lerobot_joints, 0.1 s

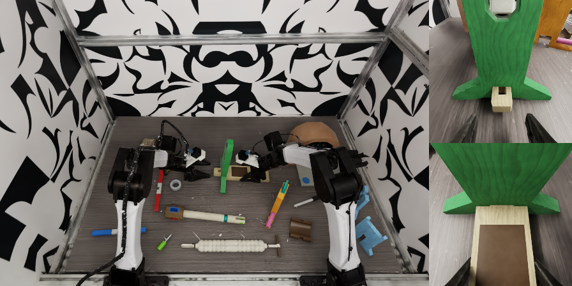R joints 16 129 85 -25 -46 -63, 414 -54 22, 2 76 -65, 100 -2 0, 60. L joints -6 131 79 -14 70 67, 416 91 44, 0 -95 -33, -100 0 -1, 53. Camera -126 59 882, 63 0 -78, 0 -100 0
{"right_j1.pos": 16.4, "right_j2.pos": 129.2, "right_j3.pos": 84.5, "right_j4.pos": -25.3, "right_j5.pos": -46.2, "right_j6.pos": -63.3, "right_grip.pos": 66, "left_j1.pos": -6.4, "left_j2.pos": 131.1, "left_j3.pos": 79.2, "left_j4.pos": -13.7, "left_j5.pos": 69.6, "left_j6.pos": 66.5, "left_grip.pos": 59}

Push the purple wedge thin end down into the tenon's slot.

{"right_j1.pos": 16.6, "right_j2.pos": 129.4, "right_j3.pos": 84.9, "right_j4.pos": -26.1, "right_j5.pos": -46.0, "right_j6.pos": -63.3, "right_grip.pos": 51, "left_j1.pos": -6.4, "left_j2.pos": 131.6, "left_j3.pos": 79.5, "left_j4.pos": -14.5, "left_j5.pos": 69.6, "left_j6.pos": 66.9, "left_grip.pos": 60}
